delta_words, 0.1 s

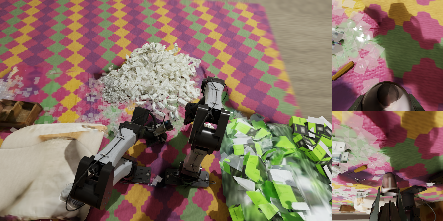R 113 792 399, -47 86 -19, 36 -1 -93, 3. L -2 851 352, 61 77 17, 28 -1 -96, 51. Camera 907, 2 86 51, 100 -2 0

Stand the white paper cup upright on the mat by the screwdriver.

R tipaway 0 close 3 L left 2 down 6 near 1 tipnear 1 tipleft 1 close 2
